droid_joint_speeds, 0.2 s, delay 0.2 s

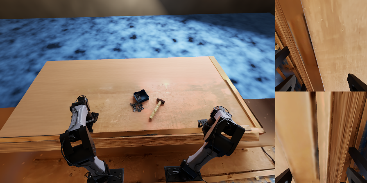R joints -41 106 67 -53 1 49, 234 -429 15, -5 4 -100, -100 0 5, 88. L joints 19 97 74 -67 1 -62, 283 330 89, -1 0 -100, 99 -16 -1, 86. Camera -68 36 888, 62 -2 -78, -4 -100 -1

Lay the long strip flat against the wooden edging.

[0.00, 0.00, 0.00, 0.00, 0.00, 0.00, 0.04, 0.41, 0.22, -0.22, 0.45, -0.01, 0.36, 0.06]
